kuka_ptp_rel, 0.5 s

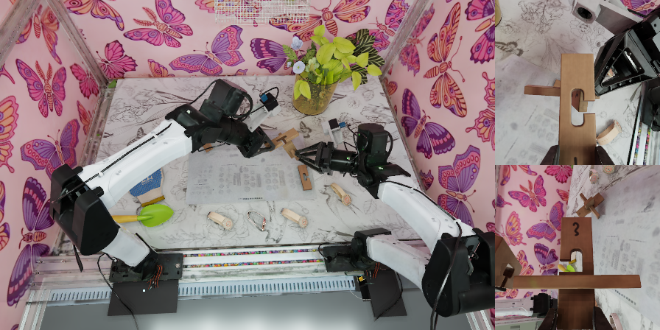R joints 6 59 29 -3 -56 43, 250 -139 178, 37 88 -31, 16 -38 -91, 27. L joints -44 90 80 -36 27 4, 257 -45 236, 13 -76 -64, -88 -39 29, 27. Camera -130 30 825, 48 -3 -88, -4 -100 1

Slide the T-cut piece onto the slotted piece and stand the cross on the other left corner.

R: GRIP(15.3)
L: PTP_REL {A1 -0.01, A2 0.29, A3 0.07, A4 0.06, A5 0.20, A6 0.22}
L: GRIP(14.7)
